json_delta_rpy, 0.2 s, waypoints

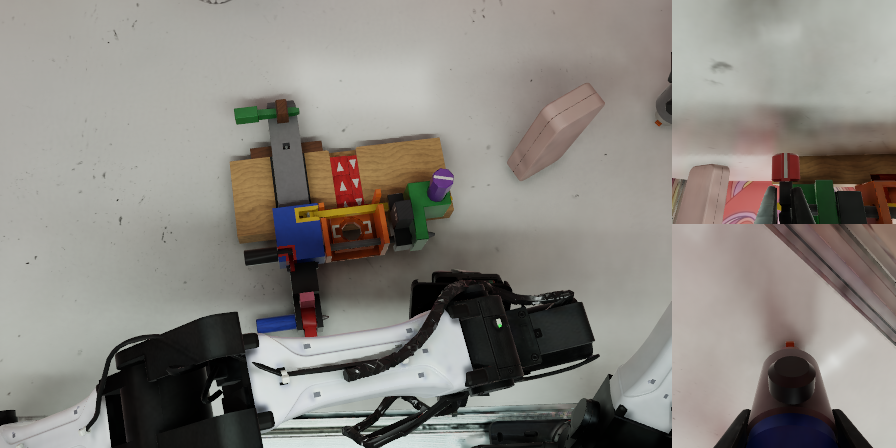R 415 -476 80, -1 1 -100, -76 -65 0, 50. L 189 -162 49, 59 -3 -80, 4 100 -1, 7. Camera 0 0 854, 31 -5 -95, -3 -100 4

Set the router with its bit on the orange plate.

{"right": {"position": {"x": -0.1, "y": 0.2, "z": 0.1}, "rotation": {"roll": 0.0, "pitch": 0.1, "yaw": 0.0}, "grip": 0.07}, "left": {"position": {"x": -0.7, "y": 4.2, "z": -13.4}, "rotation": {"roll": 0.6, "pitch": 0.2, "yaw": 0.2}, "grip": 0.01}}
